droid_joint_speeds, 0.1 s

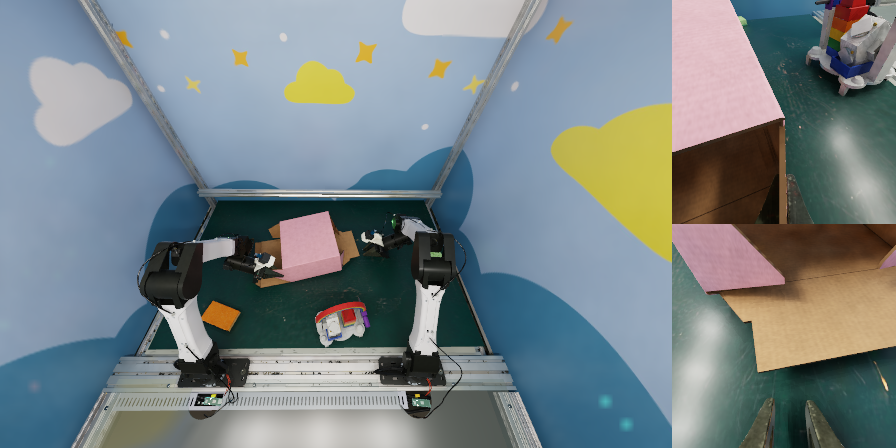R joints -3 133 96 -59 -52 -98, 422 -200 30, -1 79 -62, 100 2 1, 20. L joints -3 117 66 -54 68 108, 298 139 65, -13 -92 -36, -99 15 -2, 3. Camera -52 -56 800, 63 -2 -78, -1 -100 2

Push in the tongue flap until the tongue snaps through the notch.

[0.17, -0.14, -0.20, 0.25, -0.04, 0.28, 0.78, 0.00, 0.00, 0.00, 0.00, 0.00, 0.00, 1.00]
